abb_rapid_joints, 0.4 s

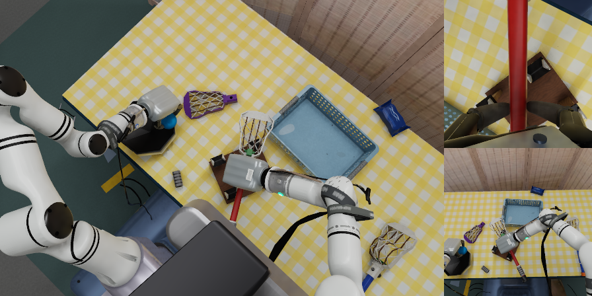R joints 87 -83 19 -46 3 -66 -118, 341 25 172, -3 -18 -98, -45 88 -14, 17, tips -10 80 127, -9 122 133, -15 89 80, -33 88 75, -52 93 72. L joints -38 -53 -10 -126 18 55 53, 341 319 120, -15 -13 -98, 99 2 -16, 40, tips -7 70 130, -5 133 138, 5 90 80, 22 91 75, 41 97 72. Camera 210 -18 1110, 17 16 -97, 67 -74 0
T_ROB_R: MoveAbsJ [86.7,-83.3,19.3,-45.8,2.9,-65.6,-117.6], vmax, fine, tool0;
T_ROB_R: g_MoveTo 16.7;
T_ROB_R: Set_thumb [-10.1,80.0,126.7];
T_ROB_R: Set_index [-8.5,121.6,133.4];
T_ROB_R: Set_middle [-15.5,88.7,80.4];
T_ROB_R: Set_ring [-33.3,87.9,75.3];
T_ROB_R: Set_little [-52.4,93.3,72.2];
T_ROB_L: MoveAbsJ [-38.4,-53.3,-10.1,-125.6,18.4,55.3,53.3], vmax, fine, tool0;
T_ROB_L: g_MoveTo 39.9;
T_ROB_L: Set_thumb [-6.6,70.3,129.7];
T_ROB_L: Set_index [-5.1,132.9,138.0];
T_ROB_L: Set_middle [4.6,90.3,80.0];
T_ROB_L: Set_ring [22.4,91.2,75.2];
T_ROB_L: Set_little [41.0,97.3,72.3];

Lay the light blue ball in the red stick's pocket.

T_ROB_R: g_MoveTo 0.0;
T_ROB_R: Set_thumb [-10.1,79.8,126.7];
T_ROB_R: Set_index [-8.5,121.2,133.2];
T_ROB_L: MoveAbsJ [-61.8,-46.5,-13.1,-123.9,-14.4,46.1,55.8], vmax, fine, tool0;
T_ROB_L: g_MoveTo 0.0;
